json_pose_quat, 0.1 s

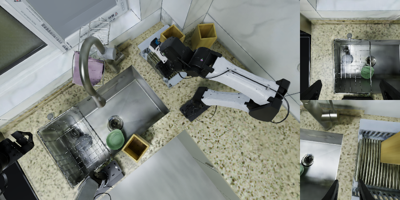R 243 -230 197, 56 13 -82, 16 -99 -4, 34. L 270 357 317, 45 1 -89, 0 -100 -1, 95. Camera 39 -16 822, 16 -12 -98, -61 -79 0
{"right": {"position": [0.243, -0.230, 0.197], "rotation": [0.045, -0.951, -0.071, -0.297], "gripper": 0.034}, "left": {"position": [0.270, 0.357, 0.317], "rotation": [0.004, -0.972, -0.001, -0.234], "gripper": 0.095}}

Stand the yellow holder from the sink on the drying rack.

{"right": {"position": [0.226, -0.201, 0.204], "rotation": [0.032, -0.956, -0.055, -0.287], "gripper": 0.035}}
